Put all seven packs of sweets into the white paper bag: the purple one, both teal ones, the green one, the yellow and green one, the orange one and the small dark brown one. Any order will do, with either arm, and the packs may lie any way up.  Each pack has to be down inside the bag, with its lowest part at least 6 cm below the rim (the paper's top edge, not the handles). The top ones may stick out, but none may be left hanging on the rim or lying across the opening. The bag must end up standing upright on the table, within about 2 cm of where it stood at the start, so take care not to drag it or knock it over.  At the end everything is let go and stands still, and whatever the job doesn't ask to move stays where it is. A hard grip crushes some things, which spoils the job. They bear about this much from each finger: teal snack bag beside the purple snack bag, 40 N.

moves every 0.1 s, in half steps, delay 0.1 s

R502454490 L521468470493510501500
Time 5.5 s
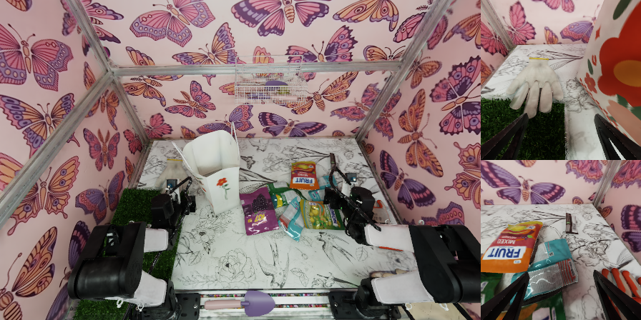C550 R599680359513545588599494489094 L440682357502545589600501498094

R502406479498498499500 L542438437485522505500
R507362466496492500500 L560410414481530505492
R514344460491486501500 L572418402474536507492
R522378440474474500500 L576446397458540507493
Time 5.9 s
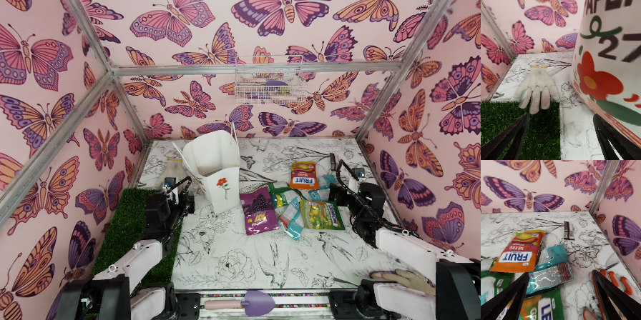C550 R601658356512541591599495489094 L446665348509543590599503489087

R520420418455464499500 L575456392453540509500
R515446405444454499500 L575450388453540509495
R504448398444448501500 L575444382453540509500
R495444395447442504500 L572438380455538510500
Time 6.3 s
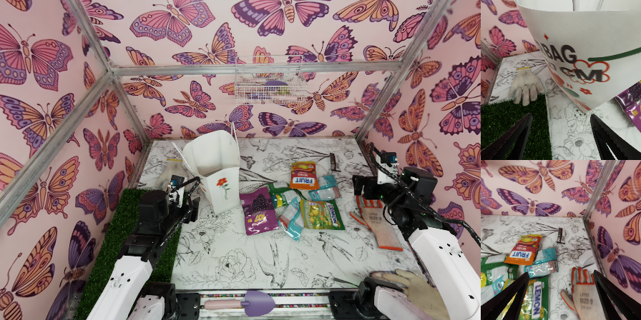C550 R610642348506552585600492499094 L456653337521555581596504472082

R491442393449440508500 L567434380457538511500
R487444393449438510500 L561432380459534511500
R483440392451438510500 L554428382461532512500
R466464413464448514500 L528456414470518511500
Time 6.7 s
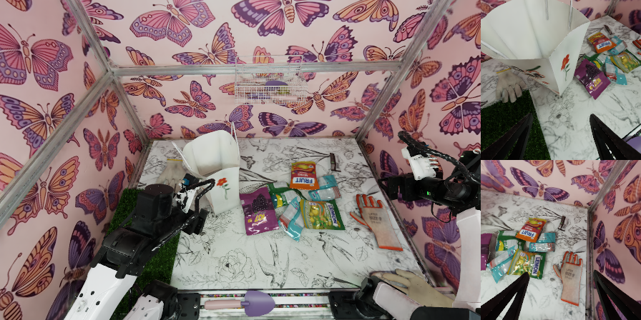C550 R618628337492569571598492520094 L470638321537566565586502449081

R452490436477462514500 L501492449477504510500
R445512454483474515500 L483518474484494509500
R457504472491484512500 L486510486491494505500
R469498486496490509500 L492500493
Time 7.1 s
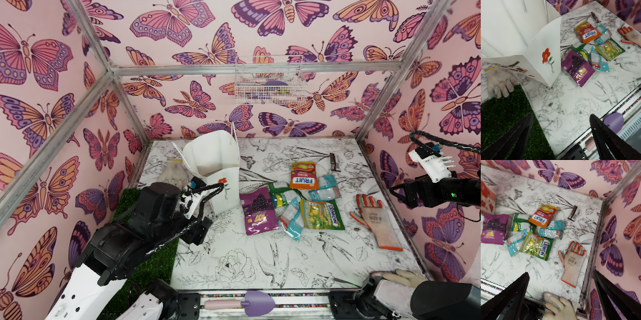C550 R617625329481577560594497534094 L473635313538574555583500444081

R474494490499492508500 L493496495
R475492492501492509500 L494494498
R477492493501492509500 L496494499
R479492494501494509500 L497494497
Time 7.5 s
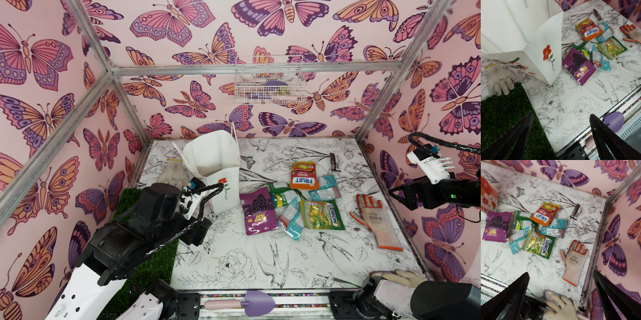C550 R616626328479578559593498535094 L472635312537575555583500444081

R479492494501494509500 L499494497
R479492494501494509500 L499494497
R479492494501494509500 L497494497
R481492494501494509500 L496494499
R481492494501496509500 L496494499
R481492494501496509500 L499494497
R481492494501496509500 L499494497
R481492494501496509500 L499494497
R481492494501496509500 L497494497
R481492494501496509500 L497494497
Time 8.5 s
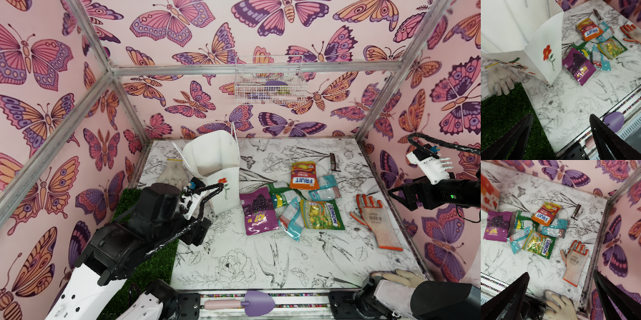C550 R615626328478578559593498537094 L472635312537575555583500444081

R484492496501496507500 L497494497
R488492497 L497494497
R494492500 L497494497
R496494500 L497494497
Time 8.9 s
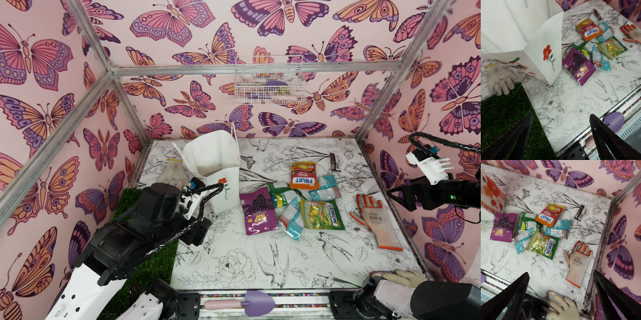C550 R614626328475577559593501537094 L472635312537575555583500444081

R497494501 L497494497
R498494499 L497494497
R498494499 L497494497
R498494499 L517502500508508512500
R498494499 L537510504515518521500
R497494501 L553518508522524530500
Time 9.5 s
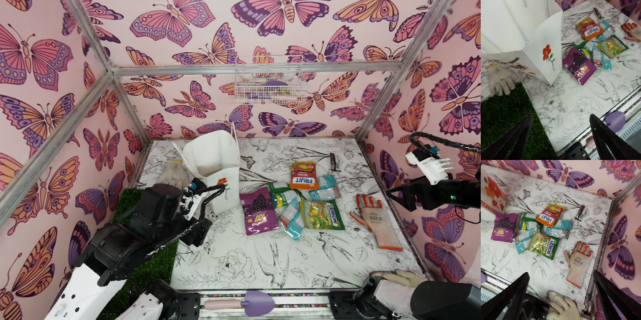C550 R614625328475577559593502538094 L475636311537575554580504440081

R499496502 L552526521527522535500
L550524526533520537500
L548518530536520534500
L550514531538520535500
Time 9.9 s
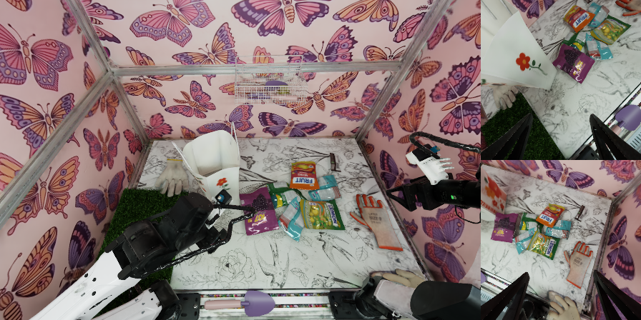C550 R614625328475577559593502538094 L484641311533577555568521430081

L550514531539522533500
L553516530538524535500
L553516528538524535500
L556512527539524533500
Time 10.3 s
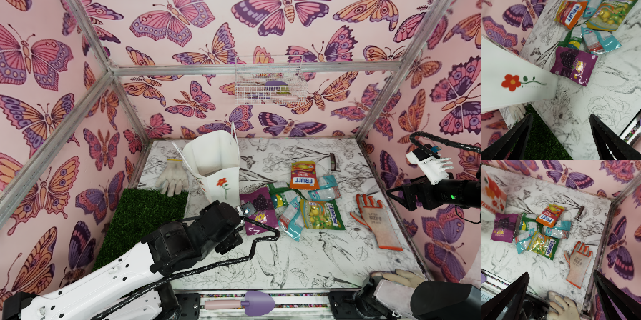C550 R614625328475577559593501538094 L493647313527574561551543425081

L559516526538526535500
L557518525538526535500
L557518525538526535500
L558522523538526535500
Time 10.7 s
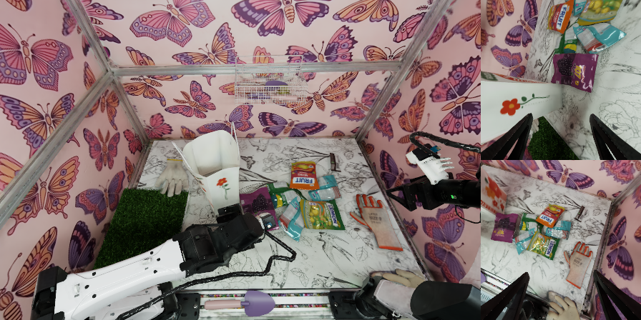C550 R613625328475577559593501538094 L502652315524570568529561426081

L559524524538528535500
L560530522538528535500
L563532521536528534500
L561540520535526531504
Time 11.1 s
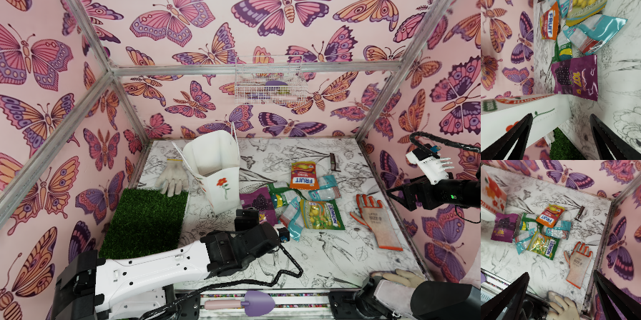C550 R613625328475577559592501538094 L511660316522564573505574433081

L559548519536526529500
L543538515530520523500
L529542514522512511500
L517548511515504500500
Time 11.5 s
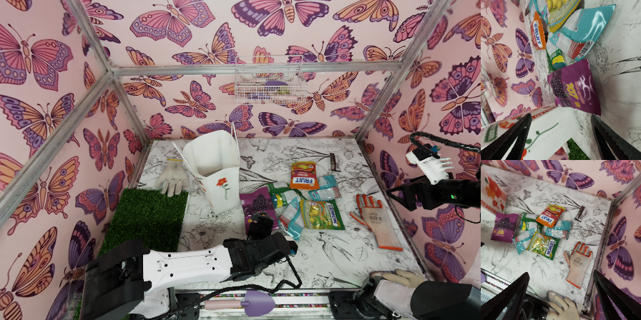C550 R613625328475577559592501538094 L518670318523559577483581443084

L509560510512500496500
L506550507508500497500
L510536508509500495500
L513524510508498490500
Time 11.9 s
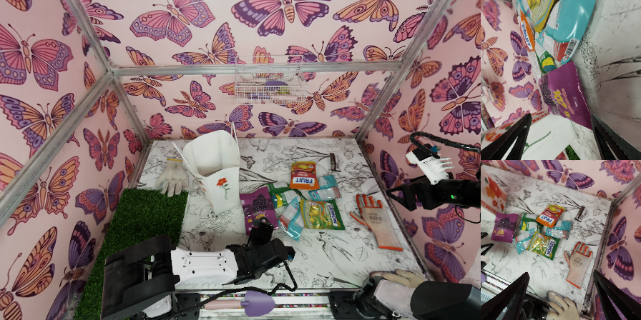C550 R613625328475577559592501538094 L519681318523558578479582446084

L510528508507498492500
L503530508506498496500
L501524507505498498500
L502512505504498495500
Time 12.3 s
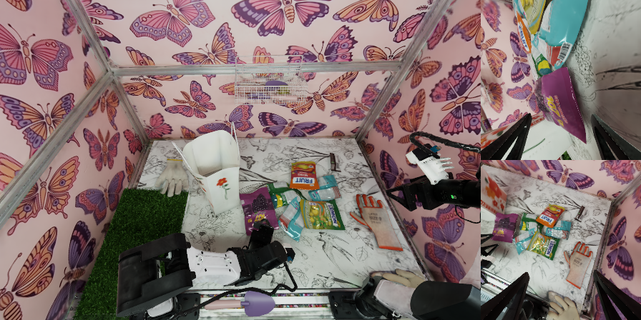C550 R613625328475577559592501538094 L520687319524556579481583447084

L502510505
L500512504
L500518504
L499522504
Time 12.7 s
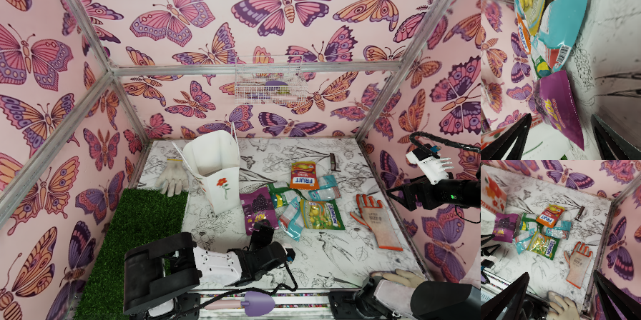C550 R613625328475577559592501538094 L521688319525555580482583448084

L499520504
L499514504
L499506504
L497506503
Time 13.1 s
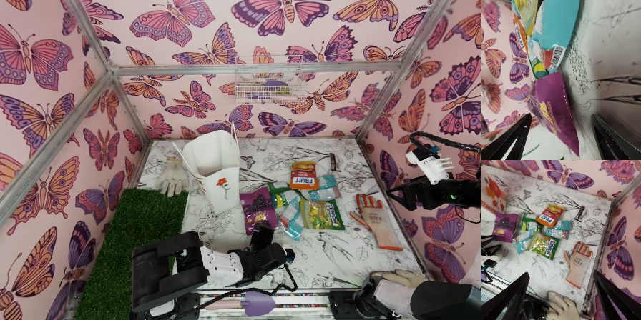C550 R613625328475577559592501538094 L521690319525555580482584448084

L495506502
L495506502
L495506502
L495506502
L495506502
L495506502
L495506502
L495506502
L495506502
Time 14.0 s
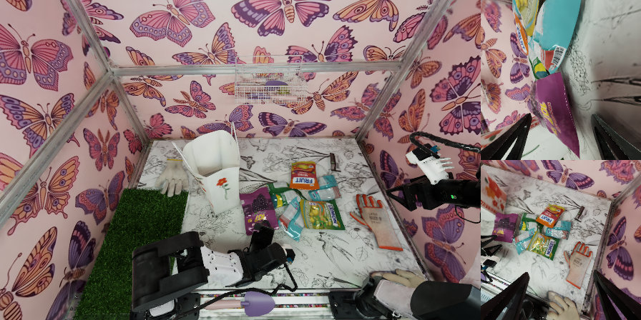C550 R613625328475577559592501538094 L521690319526555580483584448084

L495506502
L495506502
L495506502
L495506502
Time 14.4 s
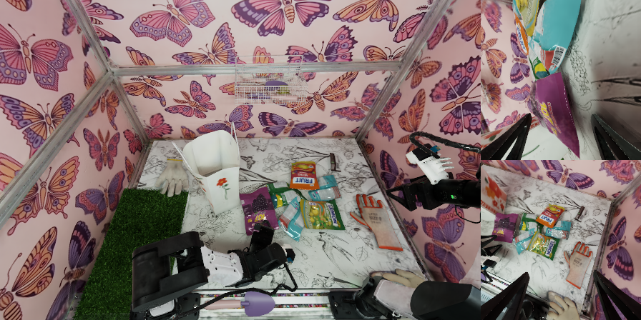C550 R613625328475577559592501538094 L521690319526554580483584448084

L495506502
L495506502
L494506500
L494506500
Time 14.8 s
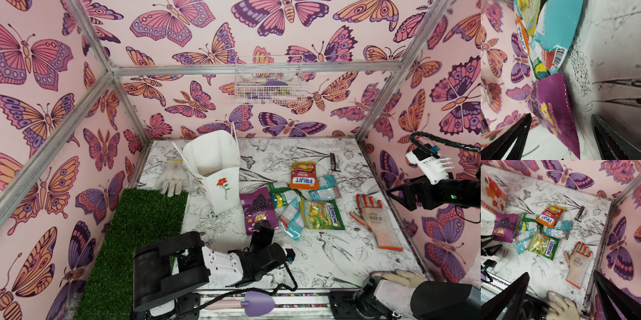C550 R613625328475577559592501538094 L521690320526554580483584449084

L494506500
L494506500
L494506500
L494506500
L494506500
L501500520
L509496538
L510496534
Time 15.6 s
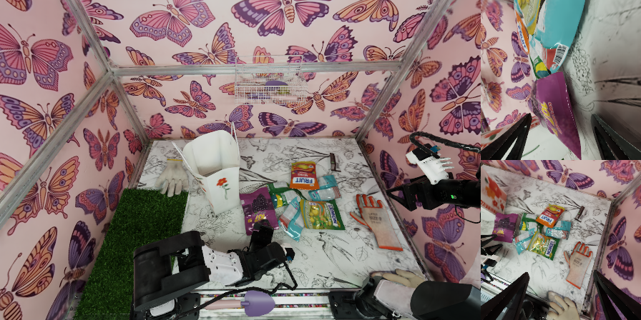C550 R613625328475577559592501538094 L521690321524553581484585449084

L523496535
L529496529497508501500
L532496532497508501500
L531496525498508499500
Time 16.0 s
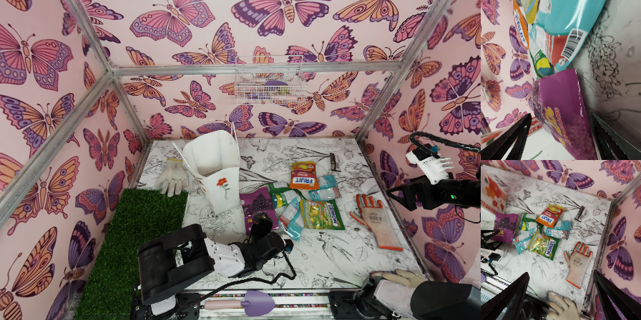C550 R613625328475577559592501538094 L520690328522554582483584449084

L529496520498508499500
L528496516496508499500
L528496516497506497500
L528496516497506497500
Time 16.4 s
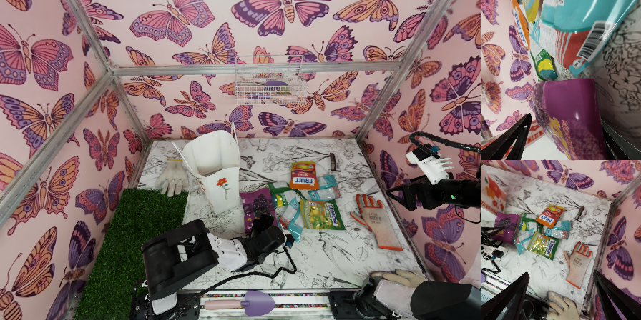C550 R613625328475577559592501538094 L522690332521554582483584449084

L525496512497506497500
L525496512497506497495
L523496512497506497495
L522494509497506497491
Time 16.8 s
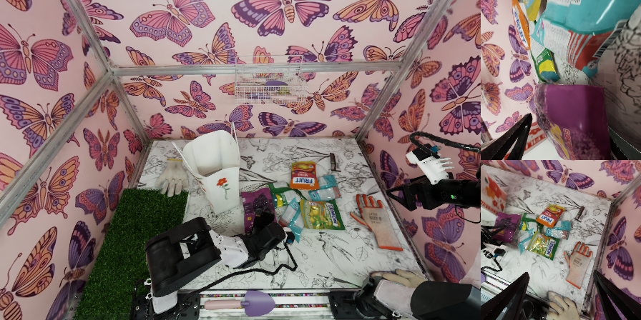C550 R613625328475577559592501538094 L523690334521554581483584449081

L524492505497506497491
L523490503499506497491
L525486501500506496491
L525484503500506494491
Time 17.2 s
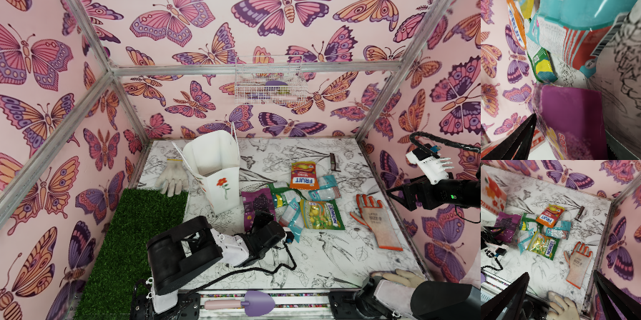C550 R613625328475577559592501538094 L522692334521555581481583448068

L526482504501506492491
L526480504501504492491
L525482503501504492491
L525482501500504494491
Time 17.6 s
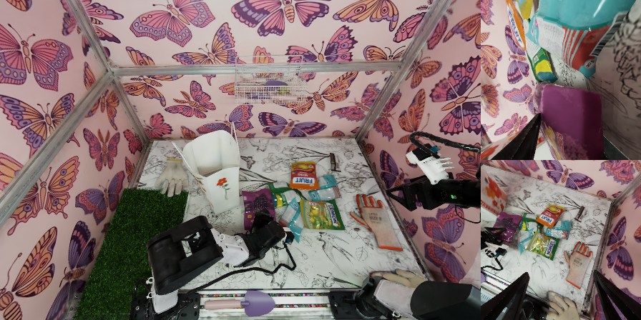C550 R613625328475577559592501538094 L522692334521555581481583448055

L525482501500504494491
L525482501500504494491
L525482503501504492491
L525482503501504492491
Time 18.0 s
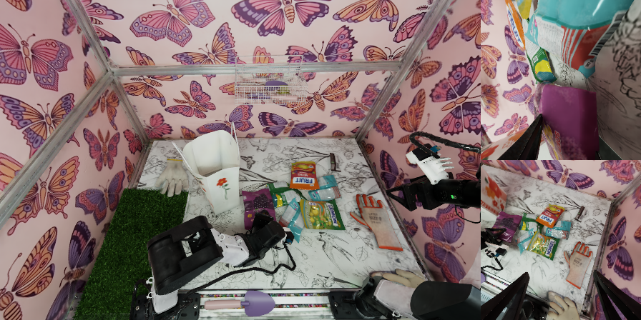C550 R613625328475577559592501538094 L522692334521555581480583448048

L525482503501504492491
L523482503501504492491
L523484501501504492491
L523484503500504494491
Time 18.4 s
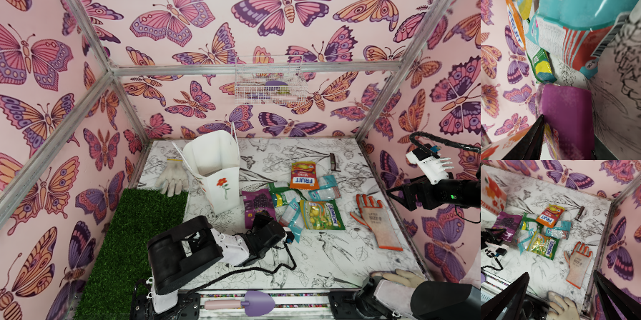C550 R613625328475577559592501538094 L523692334521555581480583448043

L523484501500504494495
L523484501500504494495
L523484503501504492495
L521484502501504492506
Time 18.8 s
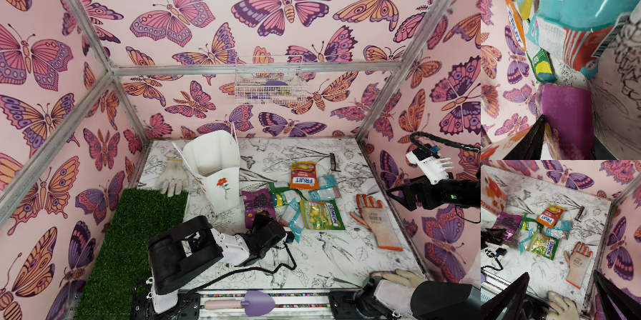C550 R613625328475577559592501538094 L523692334521555581480583448043

L522484500501504492500
L522484500501504492500
L522484500501504492500
L521484502501504492500
L522484500501504492500
L521484502501504492500
L521484502501504492500
L521484502501504492500
L522484500501504492500
L521484502501504492500
L521486502500504494500
L519486501500504494500
L519486501500504494500
L517488500500504494500
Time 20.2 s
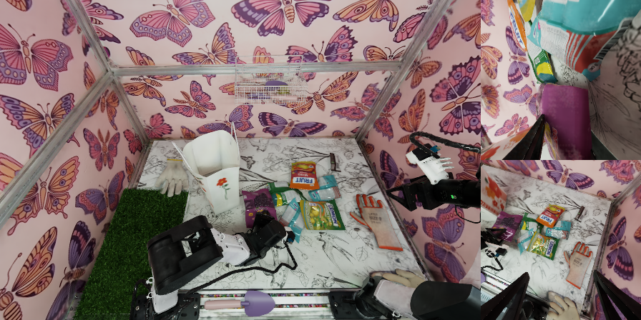C550 R613625328475577559592501538094 L523691335521555581481583448043

L515488500500504494500
L515488500500502494500
L514488501500502494500
L514488501500502494500
L515488500500502494500
L515488500500502494500
L514488501500502494500
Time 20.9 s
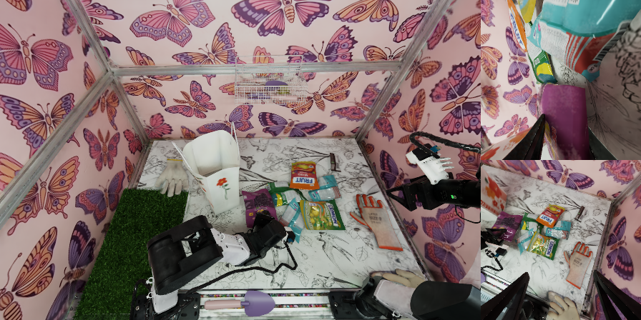C550 R613625328475577559592501538094 L523691335522556580481583448042

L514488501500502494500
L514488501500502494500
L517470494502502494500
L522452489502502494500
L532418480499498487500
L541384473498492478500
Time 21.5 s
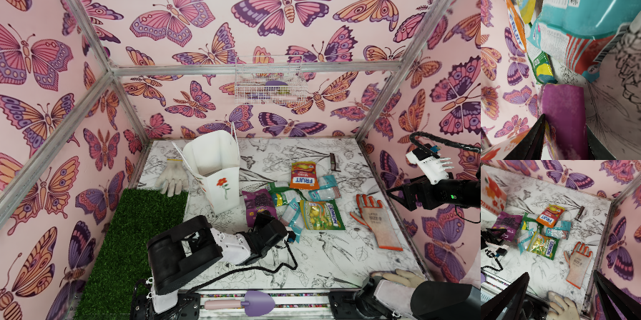C550 R613625328475577559592501538094 L524691334521557579479582447042

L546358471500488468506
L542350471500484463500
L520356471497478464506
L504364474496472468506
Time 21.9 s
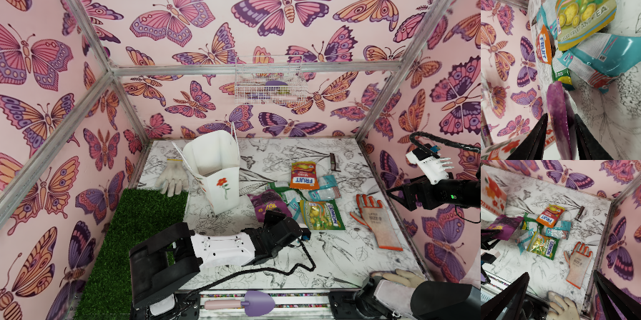C550 R613625328475577559592501538094 L535670329529555578494583444037

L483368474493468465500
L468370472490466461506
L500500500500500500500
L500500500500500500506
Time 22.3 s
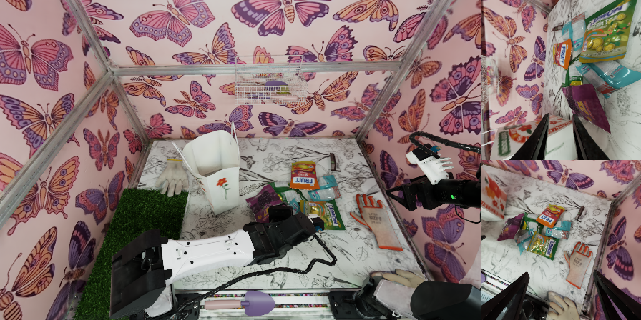C550 R613625328475577559592501538094 L536654326531554579512580441033

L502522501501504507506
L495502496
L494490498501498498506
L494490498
